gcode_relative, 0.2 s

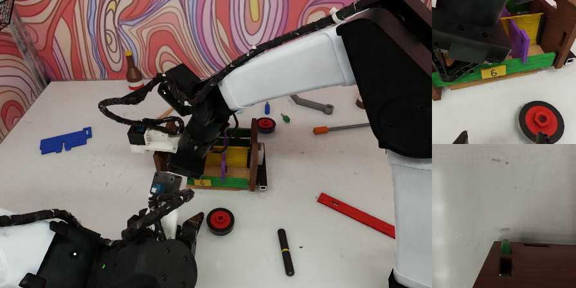R 262 64 49, 5 45 -89, 100 -9 0, 6. L 144 31 83, 87 -33 -38, -36 -93 -1, 49. Camera -127 -34 495, 74 2 -68, 0 -100 -3

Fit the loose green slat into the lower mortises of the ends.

T1 G91 G1 X-0.1 Y-0.7 Z0.2 A-0.1 B0.1 C0.1 S0.0
T2 G91 G1 X0.0 Y0.0 Z0.0 A0.0 B0.0 C0.0 S49.9
